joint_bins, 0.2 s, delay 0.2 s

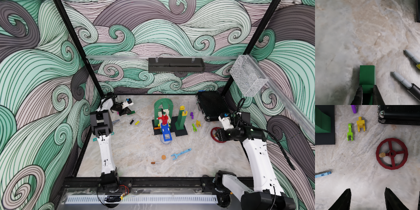R joints -10 60 60 -64 -9 -17, 235 -321 191, 46 7 -89, 15 -99 0, 50. L joints 10 142 118 -57 42 77, 519 284 38, 23 -64 -73, -94 -35 0, 15. Camera -126 57 887, 64 0 -76, 0 -100 0

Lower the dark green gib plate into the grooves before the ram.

128 128 128 128 128 128 138 123 93 80 164 114 123 0
